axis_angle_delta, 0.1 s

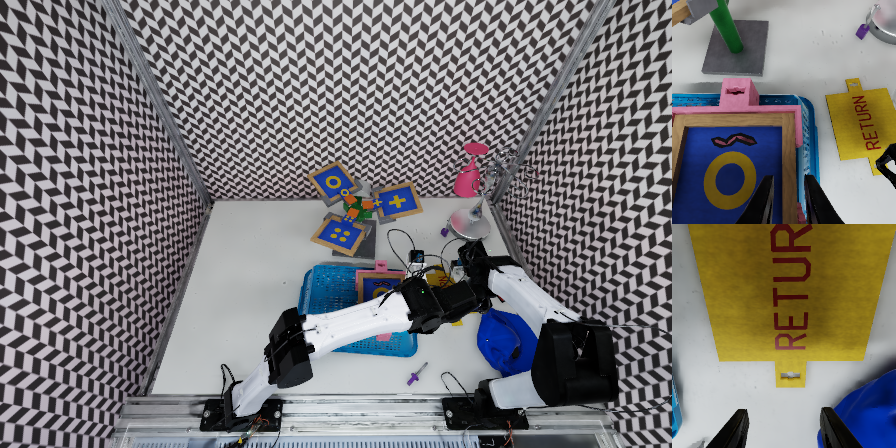R 248 -289 68, 4 0 -100, 6 -100 0, 51. L 245 -117 197, 68 -3 -73, -6 -100 -1, 24. Camera -107 58 905, 63 1 -78, -1 -100 -1

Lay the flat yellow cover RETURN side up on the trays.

right position: -0.8 -0.5 -1.3; rotation: -0.18 0.97 -0.19 2.7; gripper: 5.2
left position: 0.7 0.7 1.4; rotation: -0.66 -0.41 0.63 1.4; gripper: 2.4
